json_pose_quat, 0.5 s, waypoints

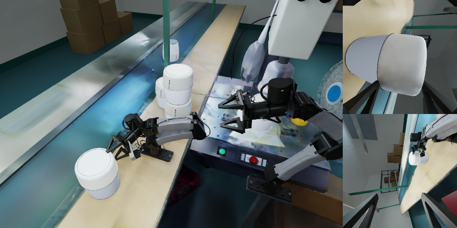R -91 -14 476, -29 93 -24, 11 -22 -97, 91. L -191 444 159, -91 34 -25, -23 8 97, 88. Camera -615 -27 910, 70 28 -65, 36 -93 0
{"right": {"position": [-0.091, -0.014, 0.476], "rotation": [0.610, -0.777, -0.134, 0.078], "gripper": 0.091}, "left": {"position": [-0.191, 0.444, 0.159], "rotation": [0.346, 0.452, -0.647, -0.507], "gripper": 0.088}}

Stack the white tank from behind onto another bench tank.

{"right": {"position": [-0.091, -0.014, 0.477], "rotation": [0.610, -0.777, -0.132, 0.080], "gripper": 0.092}, "left": {"position": [-0.191, 0.443, 0.191], "rotation": [0.346, 0.453, -0.644, -0.509], "gripper": 0.077}}
